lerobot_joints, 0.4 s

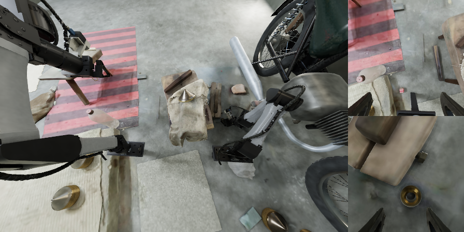R joints -32 154 47 33 -24 -49, 299 -420 41, 44 20 -88, 35 -94 -4, 59. L joints 13 77 99 -84 5 11, 272 360 583, 47 2 -88, 2 -100 -1, 93. Camera -39 5 884, 40 4 -92, 5 -100 -3
{"right_j1.pos": -32.4, "right_j2.pos": 153.6, "right_j3.pos": 47.4, "right_j4.pos": 33.0, "right_j5.pos": -24.0, "right_j6.pos": -48.7, "right_grip.pos": 63, "left_j1.pos": 13.1, "left_j2.pos": 76.7, "left_j3.pos": 98.7, "left_j4.pos": -84.5, "left_j5.pos": 4.8, "left_j6.pos": 11.2, "left_grip.pos": 100}

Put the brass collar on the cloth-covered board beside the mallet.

{"right_j1.pos": -32.4, "right_j2.pos": 152.8, "right_j3.pos": 47.6, "right_j4.pos": 33.2, "right_j5.pos": -23.9, "right_j6.pos": -49.4, "right_grip.pos": 64, "left_j1.pos": 13.1, "left_j2.pos": 76.7, "left_j3.pos": 98.7, "left_j4.pos": -84.5, "left_j5.pos": 4.8, "left_j6.pos": 11.2, "left_grip.pos": 100}
